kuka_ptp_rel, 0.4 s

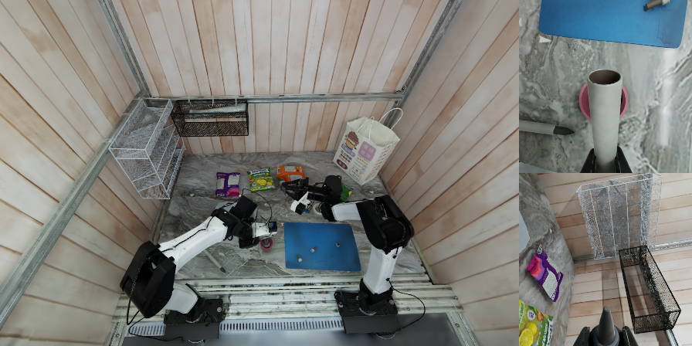R joints 16 111 51 64 -58 -77, 393 -45 205, 27 96 3, 16 -8 98, 24. L joints -38 83 54 -40 16 47, 222 74 105, 10 -43 -90, -100 -6 -8, 13. Camera -117 61 905, 64 -1 -76, -3 -100 -2

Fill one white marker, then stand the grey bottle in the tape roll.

R: PTP_REL {A1 -2.00, A2 -2.29, A3 0.18, A4 4.24, A5 -2.22, A6 -10.33}
R: GRIP(0.0)
L: PTP_REL {A1 1.45, A2 3.61, A3 1.36, A4 14.12, A5 9.70, A6 -8.35}
L: GRIP(0.0)
